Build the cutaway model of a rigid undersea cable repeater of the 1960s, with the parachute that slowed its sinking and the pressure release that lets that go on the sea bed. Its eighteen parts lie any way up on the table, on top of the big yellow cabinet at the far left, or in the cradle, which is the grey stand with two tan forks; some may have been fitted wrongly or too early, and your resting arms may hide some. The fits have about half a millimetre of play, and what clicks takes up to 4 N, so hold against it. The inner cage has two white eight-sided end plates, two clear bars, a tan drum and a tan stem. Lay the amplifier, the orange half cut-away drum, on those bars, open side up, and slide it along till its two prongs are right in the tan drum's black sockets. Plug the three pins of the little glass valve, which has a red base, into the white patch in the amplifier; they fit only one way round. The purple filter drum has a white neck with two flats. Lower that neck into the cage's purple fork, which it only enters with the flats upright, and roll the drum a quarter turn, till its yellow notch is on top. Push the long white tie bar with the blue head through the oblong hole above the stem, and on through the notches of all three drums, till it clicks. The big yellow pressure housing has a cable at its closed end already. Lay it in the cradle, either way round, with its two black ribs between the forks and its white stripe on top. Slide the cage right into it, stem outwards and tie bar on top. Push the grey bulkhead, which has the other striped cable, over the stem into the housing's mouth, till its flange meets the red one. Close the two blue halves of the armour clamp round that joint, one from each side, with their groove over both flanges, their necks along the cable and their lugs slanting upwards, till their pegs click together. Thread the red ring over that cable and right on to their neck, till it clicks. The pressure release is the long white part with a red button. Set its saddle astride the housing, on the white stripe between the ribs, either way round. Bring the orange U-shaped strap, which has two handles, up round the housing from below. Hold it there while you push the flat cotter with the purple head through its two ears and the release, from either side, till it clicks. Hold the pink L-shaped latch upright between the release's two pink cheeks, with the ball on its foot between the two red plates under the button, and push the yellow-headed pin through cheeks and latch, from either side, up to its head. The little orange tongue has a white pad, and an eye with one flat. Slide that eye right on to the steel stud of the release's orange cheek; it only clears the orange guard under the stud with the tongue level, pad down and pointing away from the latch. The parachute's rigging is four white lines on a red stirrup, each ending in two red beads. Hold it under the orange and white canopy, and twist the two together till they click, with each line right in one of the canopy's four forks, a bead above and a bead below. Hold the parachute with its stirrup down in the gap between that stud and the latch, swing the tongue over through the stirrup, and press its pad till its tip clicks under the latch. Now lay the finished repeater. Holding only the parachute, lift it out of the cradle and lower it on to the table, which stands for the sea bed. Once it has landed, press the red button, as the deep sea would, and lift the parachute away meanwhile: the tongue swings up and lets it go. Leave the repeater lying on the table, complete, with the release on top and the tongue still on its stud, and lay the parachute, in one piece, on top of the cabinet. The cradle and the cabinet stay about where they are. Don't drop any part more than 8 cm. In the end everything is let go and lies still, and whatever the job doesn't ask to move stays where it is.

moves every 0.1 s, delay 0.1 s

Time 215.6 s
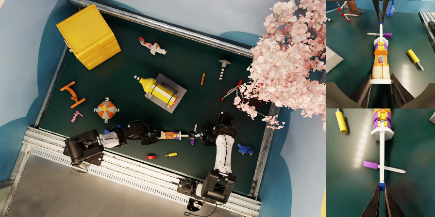C583 R549841263466594499502502600011 L499845264586551499498501400044

R484499501
R483499500
R485500500
R485500500
R484501500
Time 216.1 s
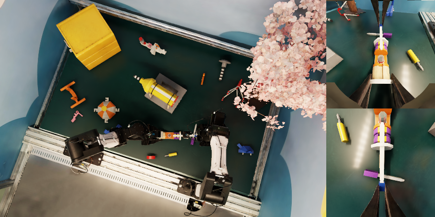C583 R542840264467594499501502600011 L499845264586551499498501400044

R484501500
R484501501
R484501501
R483501501
R483501501
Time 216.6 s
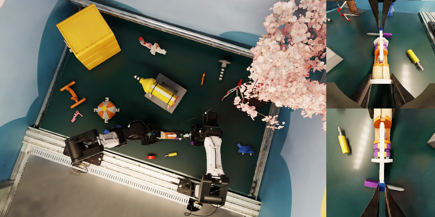C583 R535840264468595499501502600011 L499845263586551499498501400044

R483501501
R484501501
R483501501
R482501501
R484500501500500502490 L503496500500500498490
